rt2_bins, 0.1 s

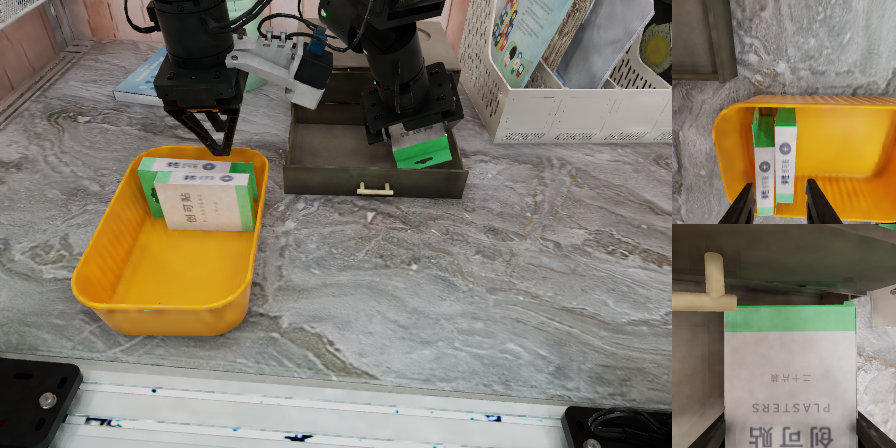R 390 -98 52, 42 -30 -86, 6 -93 36, 71. L 238 119 131, 7 -5 -100, -99 -8 -6, 34. Camera -163 -16 397, 73 3 -69, 7 -100 3

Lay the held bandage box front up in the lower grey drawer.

0 127 128 125 130 130 129 66 128 128 128 128 128 128 158
